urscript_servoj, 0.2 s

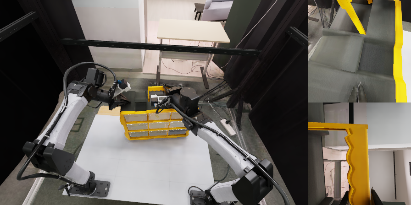R joints 35 86 77 2 3 -84, 411 -35 372, 84 53 -13, 16 -1 99, 24. L joints -7 91 100 -66 48 48, 340 141 326, 27 -78 -57, -94 -34 1, 0. Camera -86 -14 859, 63 4 -77, 9 -100 2
servoj([0.6074, 1.5008, 1.3373, 0.0306, 0.0523, -1.4698]) # right
rq_move(190) # right
servoj([-0.1268, 1.5857, 1.7472, -1.1600, 0.8357, 0.8391]) # left
rq_move(255) # left

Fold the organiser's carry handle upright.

servoj([0.6449, 1.4332, 1.2110, 0.1609, 0.0619, -1.5353]) # right
rq_move(198) # right
servoj([-0.1210, 1.6029, 1.7498, -1.1561, 0.7958, 0.8414]) # left
